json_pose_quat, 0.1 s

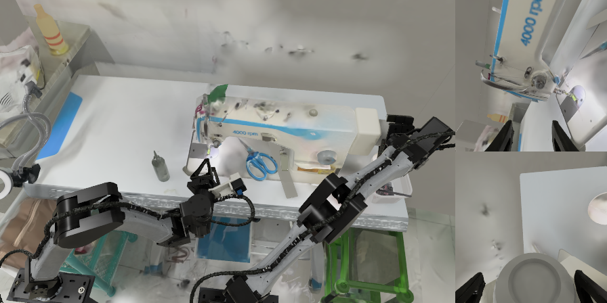R 483 -637 146, 83 2 -55, -55 0 -83, 93. L 338 -137 108, 100 0 -1, -1 -36 -93, 42. Camera -164 -241 931, 56 6 -83, 10 -99 0
{"right": {"position": [0.483, -0.637, 0.146], "rotation": [0.341, -0.626, 0.620, -0.328], "gripper": 0.093}, "left": {"position": [0.338, -0.137, 0.108], "rotation": [0.397, -0.586, 0.402, -0.581], "gripper": 0.042}}

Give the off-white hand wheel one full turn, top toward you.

{"right": {"position": [0.482, -0.628, 0.140], "rotation": [0.334, -0.632, 0.628, -0.307]}, "left": {"rotation": [0.397, -0.586, 0.401, -0.582]}}
